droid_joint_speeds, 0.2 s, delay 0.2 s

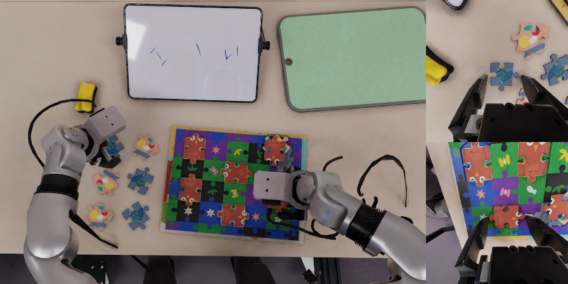R joints -73 -70 74 -21 37 50 44, 242 -136 21, 2 28 -96, 99 -12 -1, 67. L joints -77 56 -78 47 -36 29 -61, 353 226 13, 15 -24 -96, -81 -59 2, 63. Camera 151 -1 859, 24 0 -97, -2 -100 -1

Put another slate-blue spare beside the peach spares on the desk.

[0.00, 0.00, 0.00, 0.00, 0.00, 0.00, 0.00, 0.29, -0.23, 0.23, -0.02, -0.33, 0.01, 0.27, -0.13, 0.27]
